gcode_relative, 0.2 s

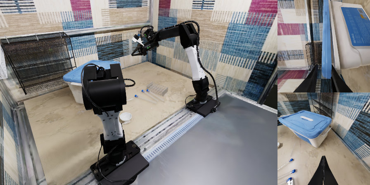R 509 -181 216, 37 83 -41, 91 -41 -1, 0. L 334 189 197, 98 -18 -4, -3 2 -100, 30. Camera -327 460 564, 65 -54 -54, -64 -77 0

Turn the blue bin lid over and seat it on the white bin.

T2 G91 G1 X-1.1 Y0.1 Z1.1 A0.0 B0.0 C0.0 S33.9
